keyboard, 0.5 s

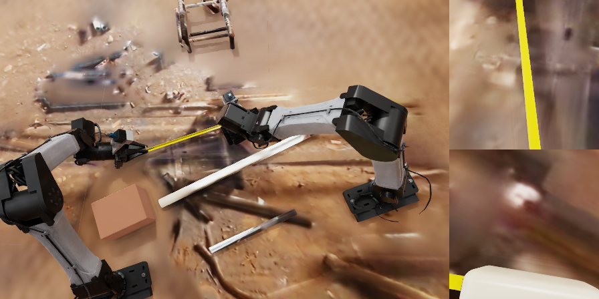R -28 833 362, -26 84 48, 87 -1 49, 80. L -339 834 286, 87 46 18, 22 -3 -98, 15. Camera 856, -8 95 31, 100 9 0

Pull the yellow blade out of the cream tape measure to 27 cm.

R> d6 f2 w11 i1 q3 l2 x1 L> a1 f1 x15
